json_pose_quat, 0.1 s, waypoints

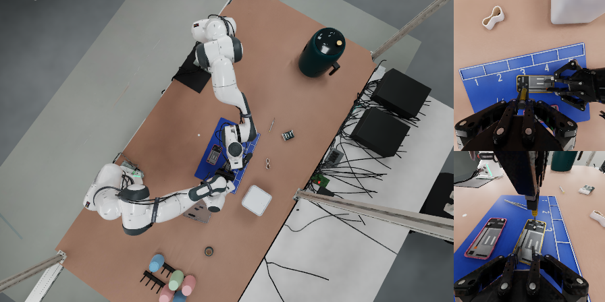R 483 -85 20, -18 69 -70, 97 26 0, 30. L 479 -1 97, 0 1 -100, -6 -100 -1, 14. Camera 513 -136 1423, -7 10 -99, 84 54 0
{"right": {"position": [0.483, -0.085, 0.020], "rotation": [0.306, -0.563, -0.731, -0.235], "gripper": 0.030}, "left": {"position": [0.479, -0.001, 0.097], "rotation": [0.004, -1.000, 0.031, -0.002], "gripper": 0.014}}

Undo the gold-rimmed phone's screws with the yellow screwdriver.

{"right": {"position": [0.483, -0.087, 0.016], "rotation": [0.303, -0.565, -0.732, -0.232]}, "left": {"position": [0.480, -0.003, 0.098], "rotation": [0.000, -1.000, 0.026, 0.002], "gripper": 0.000}}
